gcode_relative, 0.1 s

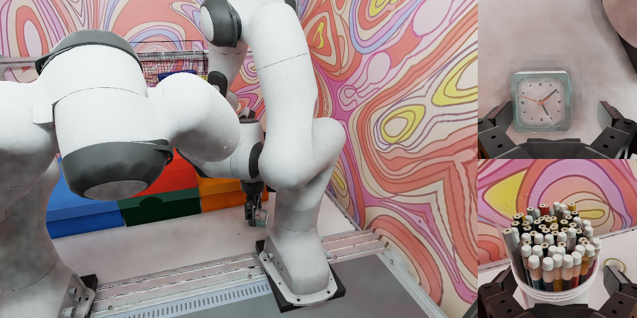R 414 -403 133, -32 -82 -47, -93 36 0, 85. L 160 -251 35, -7 -8 -99, -87 50 2, 85. Camera -460 -37 644, 83 -21 -52, -25 -97 0

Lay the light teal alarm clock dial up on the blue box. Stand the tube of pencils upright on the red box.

T1 G91 G1 X0.0 Y0.0 Z0.0 A0.0 B0.0 C0.0 S83.5
T2 G91 G1 X0.2 Y0.3 Z-0.1 A0.0 B0.0 C0.0 S80.9
